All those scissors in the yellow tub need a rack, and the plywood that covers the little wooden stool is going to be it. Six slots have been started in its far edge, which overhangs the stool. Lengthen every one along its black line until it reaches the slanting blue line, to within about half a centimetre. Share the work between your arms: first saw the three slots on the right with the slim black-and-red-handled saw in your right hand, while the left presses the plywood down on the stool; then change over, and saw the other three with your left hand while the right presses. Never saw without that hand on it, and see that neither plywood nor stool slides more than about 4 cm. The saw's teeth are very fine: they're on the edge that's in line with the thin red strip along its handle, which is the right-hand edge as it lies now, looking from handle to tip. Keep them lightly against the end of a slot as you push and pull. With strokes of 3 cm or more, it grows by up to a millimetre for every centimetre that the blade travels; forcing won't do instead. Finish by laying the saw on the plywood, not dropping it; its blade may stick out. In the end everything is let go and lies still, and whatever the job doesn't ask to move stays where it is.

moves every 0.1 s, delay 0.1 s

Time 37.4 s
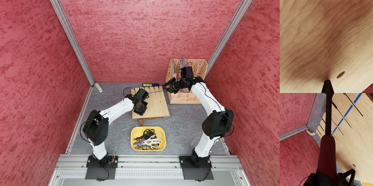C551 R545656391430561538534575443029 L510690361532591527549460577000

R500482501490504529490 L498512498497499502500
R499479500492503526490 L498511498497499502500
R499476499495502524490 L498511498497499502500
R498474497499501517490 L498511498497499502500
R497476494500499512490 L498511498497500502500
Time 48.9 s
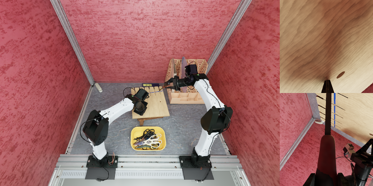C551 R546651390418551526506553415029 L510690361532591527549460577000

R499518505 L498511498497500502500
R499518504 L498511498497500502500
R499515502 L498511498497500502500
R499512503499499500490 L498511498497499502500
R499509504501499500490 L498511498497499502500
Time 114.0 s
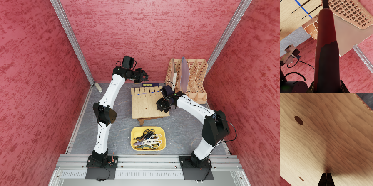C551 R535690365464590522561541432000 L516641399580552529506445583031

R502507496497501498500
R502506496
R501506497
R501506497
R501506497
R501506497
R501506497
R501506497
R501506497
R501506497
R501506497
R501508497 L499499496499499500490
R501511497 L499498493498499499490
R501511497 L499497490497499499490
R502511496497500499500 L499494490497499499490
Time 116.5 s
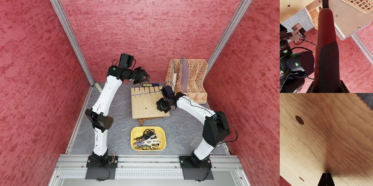C551 R535690365463590524561542433000 L516625381581551528504447585031

R502511496496500498500 L502530504495499501490
R502511496496500498500 L502530512
R502511496496501498500 L501528514
R502511496496501499500 L501526512
R501511497496501499500 L500524511
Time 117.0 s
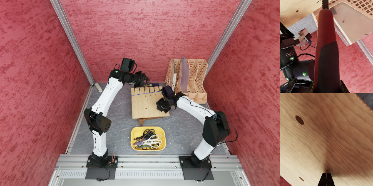C551 R535690365463590524561542433000 L517635382581553526505451587031

R502511496496501498500 L499522511
R502511496496500498500 L499523511
R502511496496500498500 L499524510
R501511496496501498500 L500505501
R501511497496501499500 L500485493
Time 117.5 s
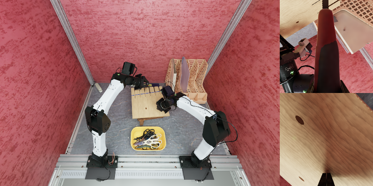C551 R535690365463590524561542433000 L517644386580554526505451587031

R501511497496501499500 L501469485
R502511497496500498500 L501461480
R502511496496500498500 L501463477
R502511496496500498500 L502468474496500501490
R501511496496501499500 L502490482495500501490
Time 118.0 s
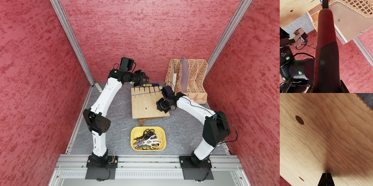C551 R535690365463590524561542433000 L516628381581550529503447585031

R501511497496500499500 L502513493495500502490
R502511496496501499500 L502535503493500503490
R502511496496501498500 L503538510494499502490
R502511496496500498500 L502531512
R502511496496500498500 L501526512
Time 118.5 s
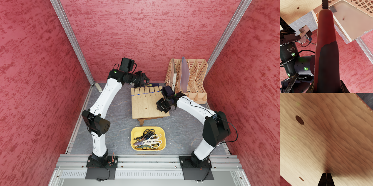C551 R535690365463590524561543433000 L517633380581553526505450587031

R502511496496501498500 L500523510
R501511496496501498500 L499523510
R501511496496501499500 L498524511
R502511497496501498500 L499524511
R502511496496500498500 L500505502
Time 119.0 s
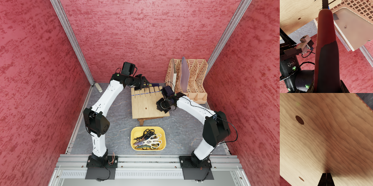C551 R535690365463590524561543433000 L517643383580554527504451587031

R502511496496500498500 L501487494
R501511496496500499500 L501472486
R501511497496501499500 L501462481
R501511497496501499500 L501463478
R502511496496500498500 L502468475497500501490
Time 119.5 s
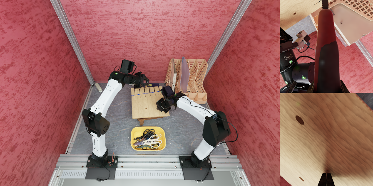C551 R535690365463590524561543433000 L516634382581551529503448585031

R502511496495500498500 L502491483495500501490
R502511496495500498500 L502513493495500502490
R501511497496501499500 L502532503494500502490
R501511497496501499500 L502536508495500502490
R501511497496500499500 L502531511
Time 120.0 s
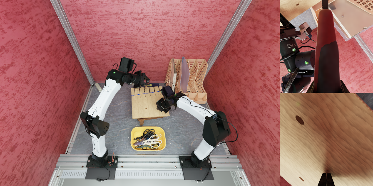C551 R535690365463590524561543433000 L517630377581553527504449586031

R502511496496500498500 L501525511
R502511496495500498500 L500524510
R502511496496501498500 L499523510
R501511497496500499500 L499524510
R501511497496500499500 L499524510
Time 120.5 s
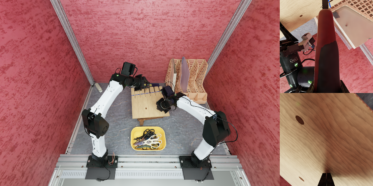C551 R535690365463590524561543433000 L517641381580554527505451587031

R501511496496500499500 L500505502
R501511496496500498500 L500485493
R502511496496500498500 L501470486
R502511496496501498500 L501462481
R501511496496500499500 L501463478
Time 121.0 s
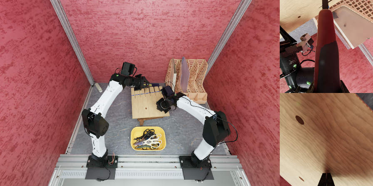C551 R535690365463590524561543433000 L516636381581552528504448585031

R501511497496500499500 L502468474496500500490
R501511496496501498500 L503490482495500501490
R502511496496501498500 L502511491495500501490
R502511496496500498500 L502528500494500502490
R502511496496500499500 L502533506495500501490
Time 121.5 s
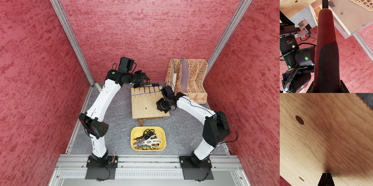C551 R535690365464590524561543433000 L517629375581552527504449586031

R501511496496501499500 L502530510
R502511496496501499500 L501527510
R502511496495501498500 L501524509
R502511496495500498500 L499523510
R502511496495500499500 L499524512
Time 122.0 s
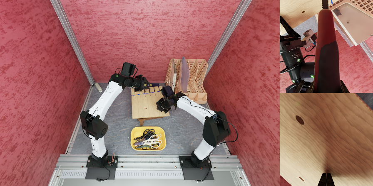C551 R535690365463590524561543433000 L517639377580554526505450587031

R501511497496500499500 L499524512
R501511497496500499500 L500518508
R501511497496500499500 L500513512
R501511496496501499500 L500509514
R502511496495500498500 L500508517
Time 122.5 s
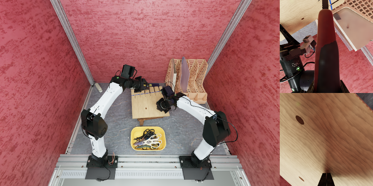C551 R535690365463590524561543433000 L517643380580553527504450587031

R502511496495500498500 L501509517
R502511496495500498500 L502512512
R501511497496501499500 L502512508497501501490
R501511497496501499500 L502510508497501501490
R501511497496500499500 L501508510497501501490
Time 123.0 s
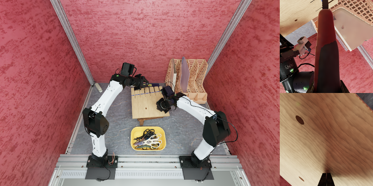C551 R535690365463590524561543433000 L516641384581552529503448586031

R502511496495500498500 L501508511497501501490
R502511496495500498500 L500512509497501501490
R501511496496500499500 L501515506496502501490
R501511497496500499500 L501516504496502501490
R501511497496500499500 L502516505496502500490
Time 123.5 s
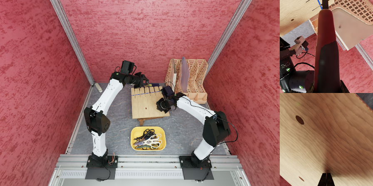C551 R535690365463590524561543433000 L516640386580552529503448585031

R502511496495500498500 L502515504496501500490
R502511496495500498500 L502514505496501500490
R501511497496500499500 L501513504497501501490
R501511497496500499500 L501510503
R501511497496501499500 L501503500
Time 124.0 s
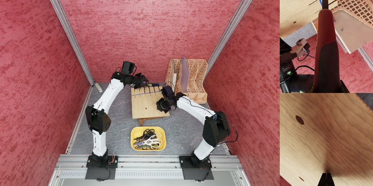C551 R535690365463590524561543433000 L516644388580554526504451587031

R501511496496500498500 L500498499
R502511496495500498500 L500497499
R502511496495500498500 L500497499
R501511497496500499500 L500497499
R501511497496501499500 L500497499
R501511497496501499500 L500498499
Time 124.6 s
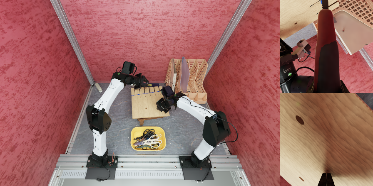C551 R535690365463590524561543433000 L517644388580553526504451587031

R501511496496500498500
R502511496495500498500
R502511496495500498500
R501511497496501499500
R501511497496500499500 L500491491
R501511497496500499500 L501483482
R502511496495500498500 L501475474
R502511496495501498500 L501466467
R501511497496501499500 L502463465
R501511497496500499500 L502465466
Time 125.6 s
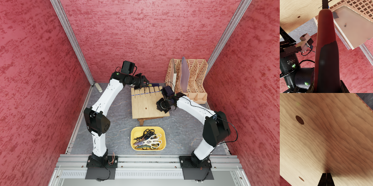C551 R535690365463590524561543433000 L517638381581553525506451587031

R501511497496500499500 L501469471
R502511496495501498500 L501473473
R502511496495500498500 L500489484
R501511496496500499500 L499504494
R501511497496500499500 L499516503
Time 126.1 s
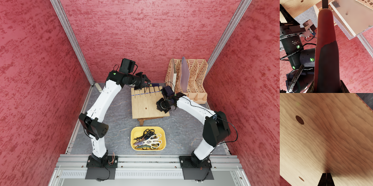C551 R535690365463590524561543433000 L517629372581553526505450586031

R501511497496500499500 L500523509
R501511496495500498500 L499524512
R502511496495501498500 L499523512
R501511497496500499500 L498521512
R501511497496500499500 L497521512
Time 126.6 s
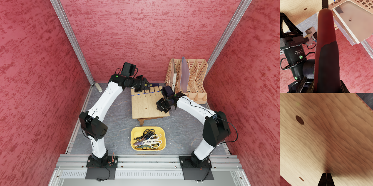C551 R535690365463590524561543433000 L518638375580554525506451587031

R501511497496500499500 L498521512
R502511496495501498500 L498520511
R502511496495500498500 L498516509
R501511497496500499500 L498510511
R501511497496500499500 L499506513
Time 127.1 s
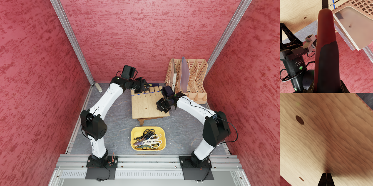C551 R535690365463590524561543433000 L517644378580554526505451587031

R501511497496500499500 L499504514
R501511496496501499500 L499501518
R501511496495500498500 L499498517
R502511496495500498500 L499500512
R502511496495501498500 L499504506
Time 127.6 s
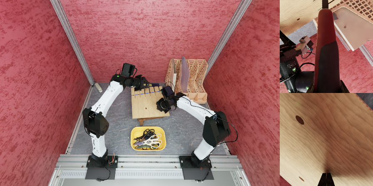C551 R535690365463590524561543433000 L517641384581552528504448586031

R501511497496500499500 L499509502497500501490
R501511497496500499500 L500509502
R501511497496500499500 L501508503
R501511496496500499500 L501507503
R501511496495500498500 L501507503
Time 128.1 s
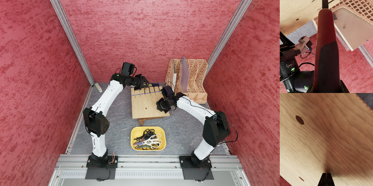C551 R535690365463590524561543433000 L517642384581553527504450586031

R502511496495500498500 L500504502
R501511496496501498500
R501511497496500499500
R501511497496500499500
R501511497496501499500
R502511496495500498500
R502511496495500498500 L499490514
R502511496496500499500 L497480527502500500490
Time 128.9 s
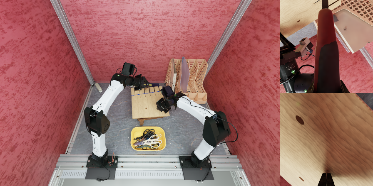C551 R535690365463590524561543433000 L517643385580553526504451587031

R501511497496500499500 L495487539505500500490
R501511497496500499500 L492502536505501501490
R502511496495500498500 L494516521
R502511496495501498500 L489516508499500502490
R501511497496500499500 L484510498499499500490
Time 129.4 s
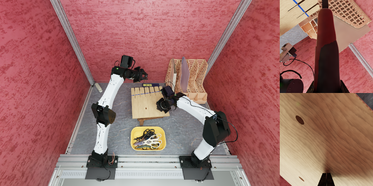C551 R535690365463590524561543433000 L514640400580551531502445584031

R501511497496500499500 L481502494
R501511497496500499500 L481486495505498497490
R501511496495500499500 L485476495508499496490
R502511496495500498500 L493477493508500497490
R502511496496501498500 L496480492506500497490
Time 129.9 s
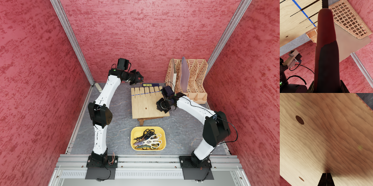C551 R535690365463590524561543433000 L507644400579552532499449586031

R501511497496500499500 L497485491504500498490
R501511497496500499500 L495487489503500498490
R501511497496500499500 L493486489503499498490
R502511496495500498500 L492485489503499497490
R502511496495500498500 L495484491503499497490
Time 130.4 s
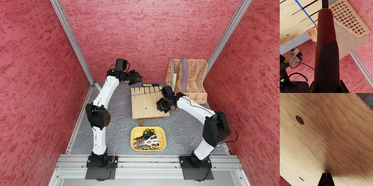C551 R535690365463590524561543433000 L505644397579552532499449586031

R501511497496500499500 L498485493503500498490
R501511497496500499500 L500487495503500498490
R501511497496500499500 L500488495503500498490
R501511496496500499500 L500488495503500498490
R502511496495500498500 L500488495503500498490
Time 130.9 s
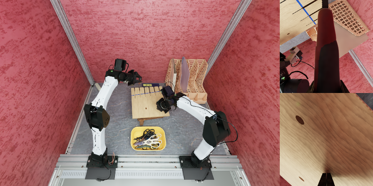C551 R535690365463590524561543433000 L505643397580551532498448586031

R502511496495500498500 L500489495
R501511496496500499500 L500492497
R501511497496500499500 L500496499
R501511497496500499500
R501511496495500498500 L500504501
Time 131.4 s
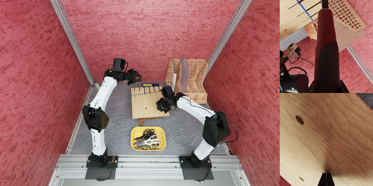C551 R535690365463590524561543433000 L504639396581548534497446584031

R502511496495500498500 L500504500
R501511497496500499500 L500503500
R501511497496501499500 L500502501
R501511497496500499500
R502511496495500498500
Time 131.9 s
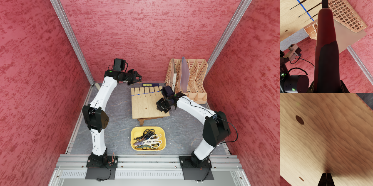C551 R535690365463590524561543433000 L504640396581549534497446584031

R502511496495500498500 L501498497499500501490
R501511497496500499500 L502497494498500500490
R501511497496500499500 L502493489
R501511497496500499500 L502489484497500500490
R502511496495500499500 L501482476497500500490
R502511496495500498500 L503478469497500500490
R501511496496500498500 L504474463497500501490
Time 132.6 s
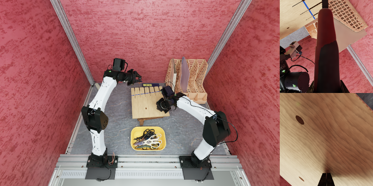C551 R535690365463590524561543433000 L504636392581549533496448585031

R501511497496500499500 L504475462497500501490
R501511497496501499500 L502482466496499502490
R501511497496500499500 L502487470496499502490
R502511496495500499500 L502502482496499502490
R502511496495500498500 L501515492496499502490
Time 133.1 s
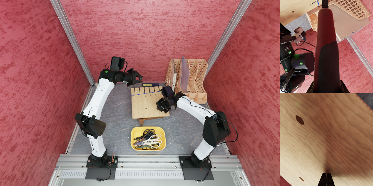C551 R535690365463590524561543433000 L506626380582548532497448585031

R502511496495500498500 L500526501496499502490
R501511497496501499500 L501527508
R501511497496500499500 L500526510
R501511497496500499500 L499523510
R501511496495500498500 L499523509
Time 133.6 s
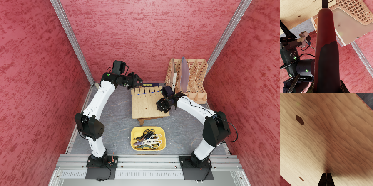C551 R535690365463590524561543433000 L506636381581550531497451587031

R502511496495500498500 L498523509
R501511497496500499500 L498523509
R501511497496500499500 L498523509
R501511497496501499500 L499504500
R502511496495500498500 L500486493
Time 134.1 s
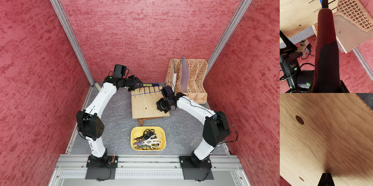C551 R535690365463590524561543433000 L506643384581550531497451587031

R502511496495500498500 L501472485
R501511496496500499500 L501462480
R501511497496500499500 L500460477
R501511497496501499500 L501461473
R501511496495500498500 L500482481498499502490
